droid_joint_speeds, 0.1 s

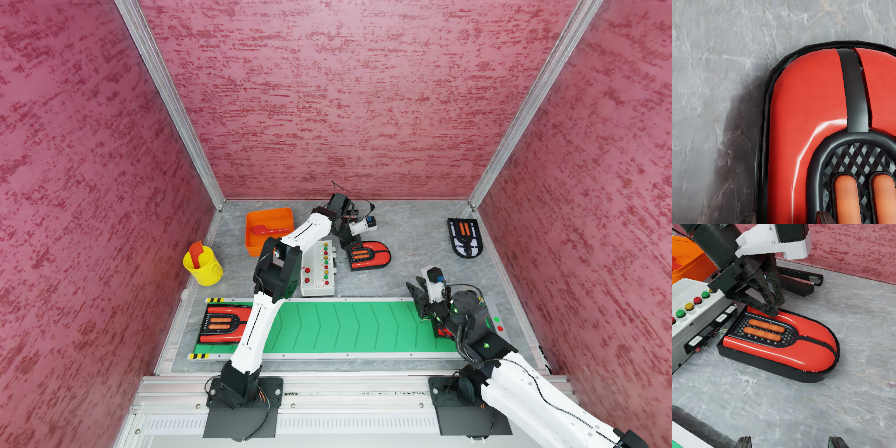R joints 29 34 13 3 1 0, 252 -173 171, 85 43 -31, 46 -89 1, 34. L joints -27 141 120 -42 28 46, 474 -32 69, 14 -60 -79, -98 -19 -4, 27. Camera -120 67 892, 64 -1 -77, -1 -100 1

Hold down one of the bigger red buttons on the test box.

[0.00, 0.00, 0.00, 0.00, 0.00, 0.00, 0.63, -0.02, 0.01, 0.28, -0.26, -0.01, -0.02, 0.72]
